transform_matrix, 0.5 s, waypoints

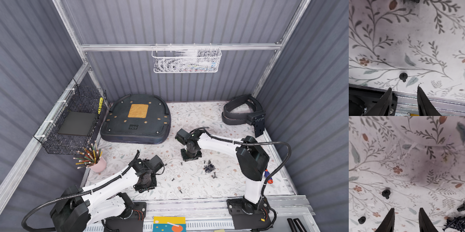R 240 -24 44, 3 8 -100, 20 -98 -7, 33. L 96 201 44, 0 1 -100, 18 -98 -1, 33. Camera -126 63 881, 64 -1 -77, -3 -100 -1
right matrix: 0.980 0.199 0.028 0.240 0.196 -0.977 0.080 -0.024 0.043 -0.072 -0.996 0.044; gripper: 0.033
left matrix: 0.984 0.178 -0.002 0.096 0.178 -0.984 0.014 0.201 0.001 -0.014 -1.000 0.044; gripper: 0.033

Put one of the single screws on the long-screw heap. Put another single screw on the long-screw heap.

right matrix: 0.985 0.175 -0.006 0.233 0.175 -0.985 0.002 0.016 -0.006 -0.003 -1.000 0.035
left matrix: 0.986 0.169 -0.009 0.093 0.169 -0.986 0.009 0.202 -0.008 -0.011 -1.000 0.040
